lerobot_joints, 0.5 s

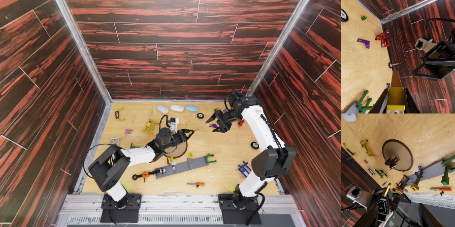R joints 7 99 100 -82 -35 46, 322 -170 254, 6 59 -81, -58 -64 -51, 60. L joints -45 94 45 42 17 -67, 304 -62 214, 47 -87 -13, -25 -27 93, 20. Camera -114 51 911, 62 0 -78, 0 -100 0
{"right_j1.pos": 7.1, "right_j2.pos": 98.5, "right_j3.pos": 100.4, "right_j4.pos": -82.4, "right_j5.pos": -35.2, "right_j6.pos": 46.2, "right_grip.pos": 63, "left_j1.pos": -44.7, "left_j2.pos": 94.1, "left_j3.pos": 44.6, "left_j4.pos": 42.3, "left_j5.pos": 16.6, "left_j6.pos": -67.2, "left_grip.pos": 21}

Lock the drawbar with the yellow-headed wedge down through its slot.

{"right_j1.pos": -4.4, "right_j2.pos": 75.0, "right_j3.pos": 77.8, "right_j4.pos": -70.7, "right_j5.pos": -4.6, "right_j6.pos": -1.9, "right_grip.pos": 63, "left_j1.pos": -49.2, "left_j2.pos": 87.5, "left_j3.pos": 66.7, "left_j4.pos": -28.1, "left_j5.pos": 8.0, "left_j6.pos": -68.9, "left_grip.pos": 7}
